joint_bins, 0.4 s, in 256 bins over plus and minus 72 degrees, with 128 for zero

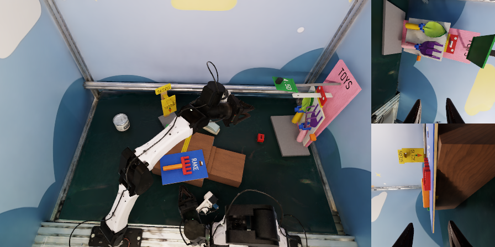R joints 88 117 34 74 68 98, 167 52 94, 94 33 -8, -7 -2 -100, 42. L joints -42 127 128 -21 31 -89, 398 -184 319, 24 -92 -30, 23 -25 94, 33. Camera -100 17 963, 56 4 -83, 4 -100 -1

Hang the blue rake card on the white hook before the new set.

120 132 133 130 120 125 110 128 128 128 128 128 128 86
